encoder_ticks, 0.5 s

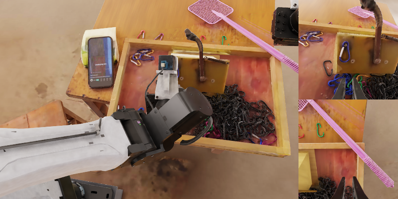R joints 1 107 92 -58 0 1, 420 -225 126, 28 0 -96, -1 -100 0, 14. L joints -54 85 35 3 -37 -44, 286 11 79, 81 -8 -58, 0 -99 15, 13. Camera 53 2 554, 38 13 -92, 16 -98 -8
2057,3268,3091,1388,2053,2058,14,1433,3014,2448,2083,1622,1551,13

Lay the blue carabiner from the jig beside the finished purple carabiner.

2057,3268,3091,1388,2053,2058,13,1453,3068,2501,2105,1588,1551,13
